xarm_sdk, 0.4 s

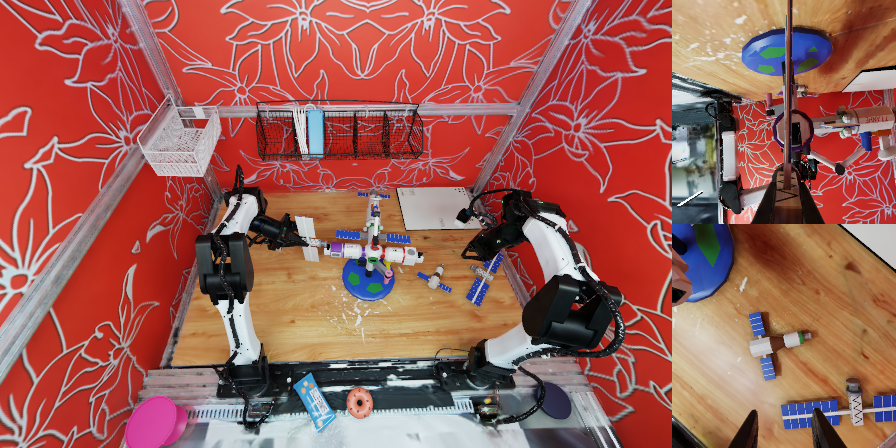R 300 -322 181, 23 32 -92, 66 -75 -9, 37. L 342 171 193, -11 -87 -49, 98 -18 10, 16. Camera -148 96 863, 64 -2 -77, -3 -100 1
right.set_servo_cartesian([299.7, -322.5, 180.7, -174.1, -22.2, 39.1])
right.set_gripper_position(339)
left.set_servo_cartesian([341.9, 170.8, 192.8, 168.6, 60.2, 69.5])
left.set_gripper_position(141)

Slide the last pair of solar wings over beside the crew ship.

right.set_servo_cartesian([304.6, -376.7, 139.9, -178.0, -13.9, 43.8])
right.set_gripper_position(342)
left.set_servo_cartesian([349.4, 163.5, 178.1, 182.3, 62.0, 84.1])
left.set_gripper_position(0)
